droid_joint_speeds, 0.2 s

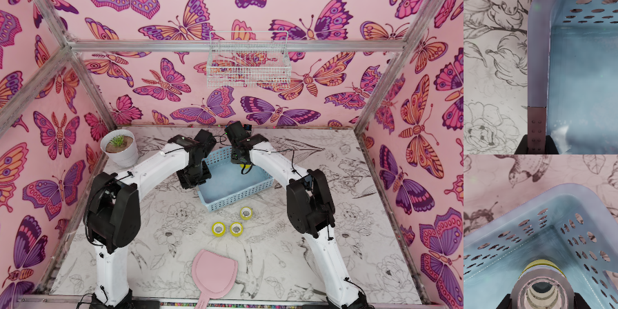R joints 31 141 123 -45 19 31, 526 -48 63, 54 -6 -84, -9 -100 1, 45. L joints -27 119 98 -63 -10 -53, 391 135 80, 18 9 -98, 45 -89 0, 12. Camera -52 -13 815, 62 2 -79, 2 -100 -1

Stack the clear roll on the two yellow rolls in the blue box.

[0.00, 0.00, 0.02, -0.01, 0.00, 0.00, 0.67, 0.00, 0.00, 0.00, 0.00, 0.00, 0.00, 1.00]
